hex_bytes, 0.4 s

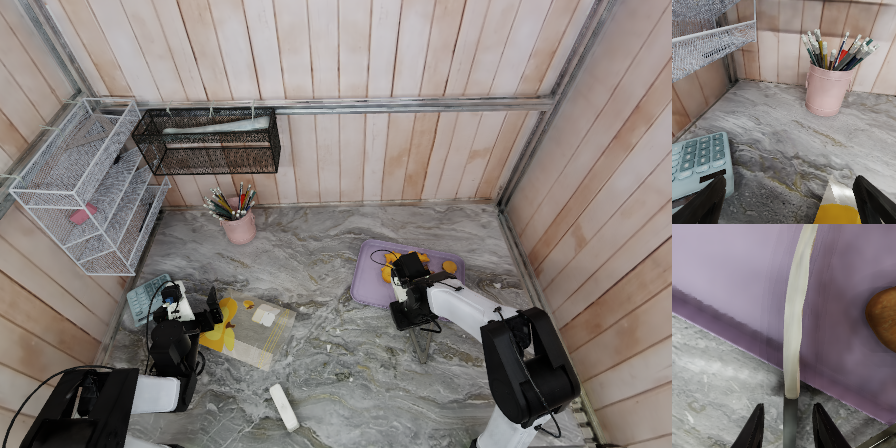R 163 866 397, -5 98 19, 96 0 27, 35. L -363 779 423, -17 19 97, 98 -5 18, 93. Camera 894, -1 77 64, 100 2 0

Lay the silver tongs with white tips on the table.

7F380080B7FE8057FDE22800800800800800800000
